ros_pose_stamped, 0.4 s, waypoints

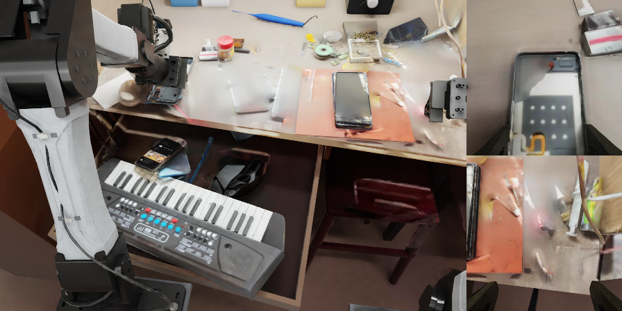R 375 -315 91, 51 0 -86, 0 -100 0, 91. L 519 279 19, 62 -3 -78, -5 -100 0, 73. Camera -85 -5 560, 57 14 -81, 14 -99 -8
right_pose: {position: {x: 0.3753, y: -0.3149, z: 0.0906}, orientation: {x: 0.964, y: -0.001, z: 0.266, w: 0.001}}
right_gripper: {position: 0.0912}
left_pose: {position: {x: 0.5195, y: 0.2790, z: 0.0187}, orientation: {x: 0.944, y: -0.026, z: 0.328, w: 0.008}}
left_gripper: {position: 0.0732}

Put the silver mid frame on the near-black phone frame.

right_pose: {position: {x: 0.3752, y: -0.3148, z: 0.0905}, orientation: {x: 0.964, y: 0.000, z: 0.266, w: 0.002}}
right_gripper: {position: 0.0919}
left_pose: {position: {x: 0.5189, y: 0.2616, z: 0.0668}, orientation: {x: 0.929, y: -0.027, z: 0.369, w: 0.000}}
left_gripper: {position: 0.0625}
